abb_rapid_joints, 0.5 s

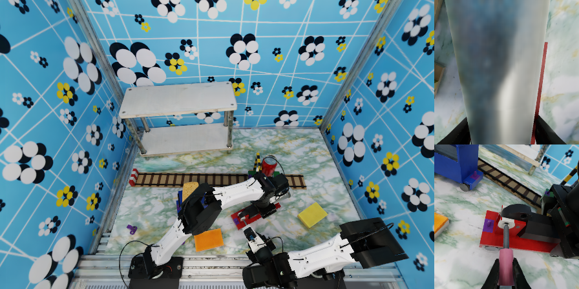R joints 100 82 27 -18 63 51, 110 -64 73, 86 29 -43, 44 -85 31, 15. L joints -63 132 109 -57 0 0, 222 -128 38, 7 -15 -99, -89 -45 1, 68. Camera -115 62 894, 64 1 -77, 0 -100 -1
T_ROB_R: MoveAbsJ [99.7,81.9,27.1,-18.0,63.2,51.1], vmax, fine, tool0;
T_ROB_R: g_MoveTo 15.5;
T_ROB_L: MoveAbsJ [-62.5,132.0,109.2,-57.5,0.4,0.2], vmax, fine, tool0;
T_ROB_L: g_MoveTo 67.8;

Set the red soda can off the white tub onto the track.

T_ROB_R: MoveAbsJ [99.5,82.5,26.5,-17.0,62.8,50.8], vmax, fine, tool0;
T_ROB_R: g_MoveTo 8.9;
T_ROB_L: g_MoveTo 55.6;
